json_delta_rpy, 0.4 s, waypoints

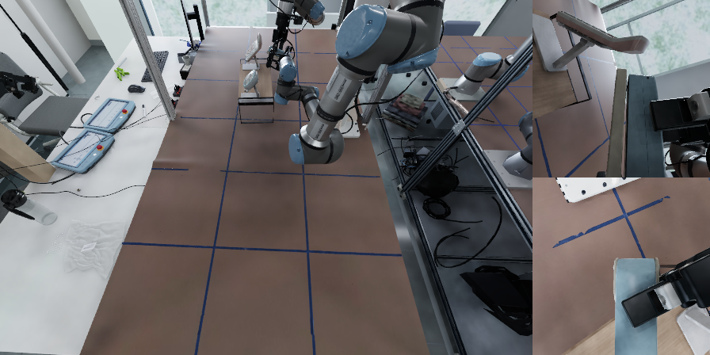R 356 -199 329, 15 31 -94, 42 84 34, 71. L 318 -168 308, 3 -95 -30, -28 -29 91, 51. Camera 371 1116 1007, 2 -56 -83, -100 -4 0

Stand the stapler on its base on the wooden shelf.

{"right": {"position": {"x": 0.2, "y": 0.7, "z": -1.6}, "rotation": {"roll": 0.1, "pitch": -0.5, "yaw": 0.8}, "grip": 0.35}, "left": {"position": {"x": 0.1, "y": 0.5, "z": 0.0}, "rotation": {"roll": 0.0, "pitch": 0.2, "yaw": -0.1}, "grip": 0.12}}
